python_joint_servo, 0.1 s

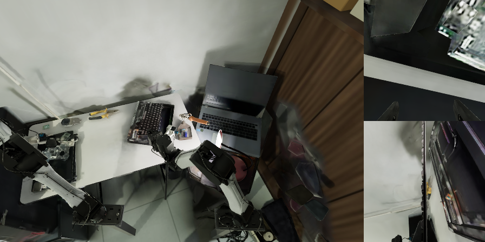R joints 53 124 63 50 15 94, 376 122 98, 77 60 -20, -17 -11 -98, 4. L joints 57 129 112 -63 -3 114, 253 715 62, 4 17 -98, -84 -53 -12, 68. Camera -143 -48 948, 57 1 -82, 3 -100 1
right.servo_j([0.928, 2.167, 1.097, 0.864, 0.263, 1.640])
right.gripper.move(0.004)
left.servo_j([0.994, 2.259, 1.951, -1.099, -0.058, 1.988])
left.gripper.move(0.068)

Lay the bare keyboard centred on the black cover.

right.servo_j([0.909, 2.193, 1.137, 0.894, 0.254, 1.650])
right.gripper.move(0.000)
